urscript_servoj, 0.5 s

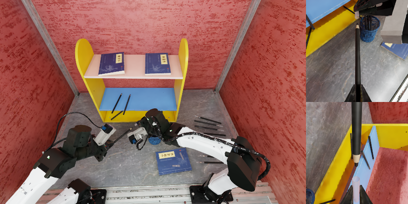R joints 50 86 60 -5 2 -87, 296 40 215, 58 63 -52, 37 37 85, 10. L joints -30 40 47 -50 11 11, 182 164 223, 52 -52 -68, -71 -70 0, 7. Camera -125 -22 855, 66 -2 -75, -3 -100 0
servoj([0.8792, 1.4967, 1.0477, -0.0933, 0.0382, -1.5173]) # right
rq_move(228) # right
servoj([-0.5237, 0.6994, 0.8121, -0.8742, 0.1963, 0.1837]) # left
rq_move(235) # left

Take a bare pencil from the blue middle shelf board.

servoj([0.9081, 1.5029, 1.0429, -0.0831, 0.0649, -1.5014]) # right
rq_move(255) # right
rq_move(255) # left
